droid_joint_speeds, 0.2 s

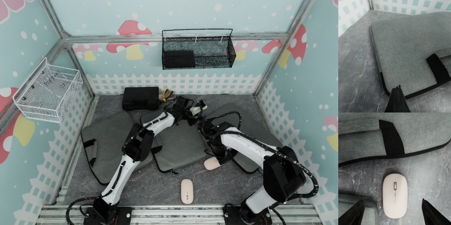R joints 31 92 65 -66 20 99, 254 -218 87, 12 -32 -94, -93 -38 1, 78. L joints -36 148 123 -13 34 22, 487 -152 77, 22 -83 -51, -96 -26 2, 0. Camera -124 36 886, 63 0 -78, 0 -100 0

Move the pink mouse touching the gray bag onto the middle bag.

[0.01, 0.08, -0.43, 0.62, 0.00, 0.01, 0.14, 0.00, 0.00, 0.00, 0.00, 0.00, 0.00, 1.00]
